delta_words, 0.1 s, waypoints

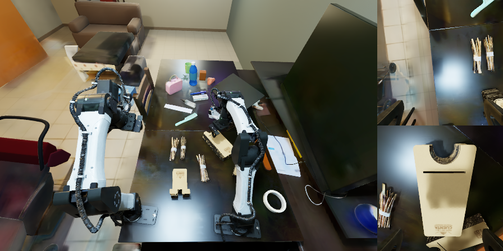R 199 657 509, -1 100 0, 84 1 54, 93. L -235 502 411, 6 90 43, 100 -2 -10, 94. Camera 798, 3 77 64, 100 -3 0

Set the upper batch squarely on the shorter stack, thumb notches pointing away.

done
